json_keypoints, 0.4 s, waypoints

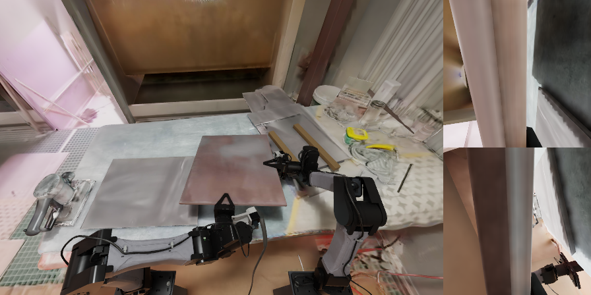R 418 -163 160, 17 98 -5, -30 0 -95, 16. L 238 17 207, 97 -9 -24, -25 -2 -97, 16. Camera -54 19 825, 66 2 -75, 1 -100 -2
{"right": {"points": [398.0, -280.8, 166.3, 423.8, -162.7, 177.6, 412.9, -162.6, 143.1]}, "left": {"points": [122.1, 27.7, 236.4, 233.5, 16.1, 189.7, 242.4, 17.0, 224.8]}}

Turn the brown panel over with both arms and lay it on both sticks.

{"right": {"points": [403.0, -283.5, 199.8, 426.3, -165.5, 205.9, 424.7, -165.8, 185.9]}, "left": {"points": [117.3, 28.0, 256.4, 234.5, 21.7, 229.8, 237.4, 23.2, 249.5]}}
